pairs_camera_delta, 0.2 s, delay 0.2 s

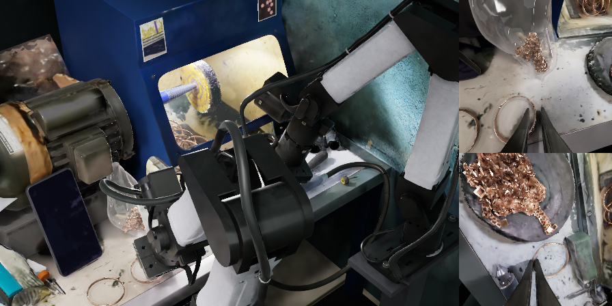R 80 65 1228, -33 68 66, -31 -74 60, 3. L -114 174 1083, -23 29 93, 88 -34 32, 15. Camera 807, 0 -80 -60

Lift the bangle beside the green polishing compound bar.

R: position x=+2 y=-14 z=-11 rotation rx=+2.7 ry=-1.2 rz=+1.5 grip=-3 | L: position x=+0 y=-17 z=-13 rotation rx=+0.1 ry=-0.2 rz=-0.3 grip=-1
